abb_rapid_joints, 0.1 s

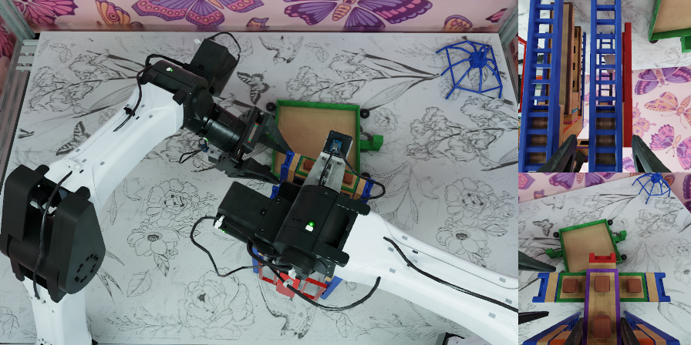R joints 63 94 88 -80 45 82, 245 -88 241, 65 -26 -71, -37 -93 1, 31. L joints -28 118 102 -62 59 -103, 310 -29 195, -32 -80 -51, 93 -37 0, 53. Camera 3 2 866, 40 0 -92, 0 -100 0
T_ROB_R: MoveAbsJ [62.7,93.6,88.3,-79.8,45.2,82.1], vmax, fine, tool0;
T_ROB_R: g_MoveTo 31.1;
T_ROB_L: MoveAbsJ [-28.4,118.0,101.8,-62.0,58.6,-103.5], vmax, fine, tool0;
T_ROB_L: g_MoveTo 53.5;

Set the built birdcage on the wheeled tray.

T_ROB_R: g_MoveTo 0.0;
T_ROB_L: MoveAbsJ [-26.5,118.9,105.4,-67.6,59.5,-99.8], vmax, fine, tool0;
T_ROB_L: g_MoveTo 54.5;
